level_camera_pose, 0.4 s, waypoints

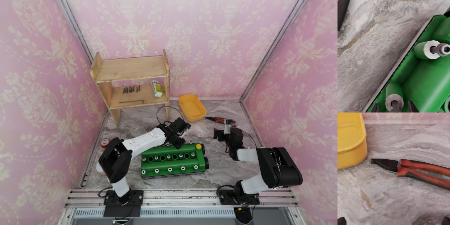R 353 797 503, -3 44 90, 100 2 3, 95. L 60 767 397, 31 91 28, 68 0 -74, 30. Camera 885, 0 77 63, 100 0 0
R588699376497544590600502503095 L515692349531591528568500426030

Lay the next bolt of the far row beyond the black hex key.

L515692349531591528568500427000
